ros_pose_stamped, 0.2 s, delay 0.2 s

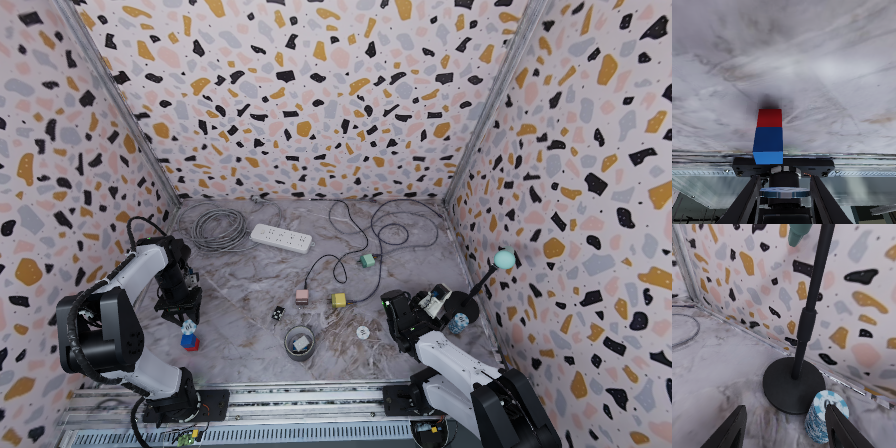R 220 -388 123, 52 -82 -22, -83 -55 8, 59. L 188 327 101, -34 -8 -94, 11 -99 4, 38. Camera -135 -52 887, 65 -4 -76, -3 -100 3
right_pose: {position: {x: 0.2199, y: -0.3884, z: 0.1228}, orientation: {x: 0.699, y: -0.346, z: 0.535, w: 0.325}}
right_gripper: {position: 0.0591}
left_pose: {position: {x: 0.1876, y: 0.3274, z: 0.1005}, orientation: {x: 0.983, y: 0.050, z: -0.176, w: 0.030}}
left_gripper: {position: 0.0379}

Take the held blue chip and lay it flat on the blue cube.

right_pose: {position: {x: 0.1987, y: -0.4268, z: 0.1119}, orientation: {x: 0.668, y: -0.450, z: 0.479, w: 0.349}}
right_gripper: {position: 0.0597}
left_pose: {position: {x: 0.1716, y: 0.3383, z: 0.0893}, orientation: {x: 0.979, y: 0.032, z: -0.202, w: 0.009}}
left_gripper: {position: 0.0335}
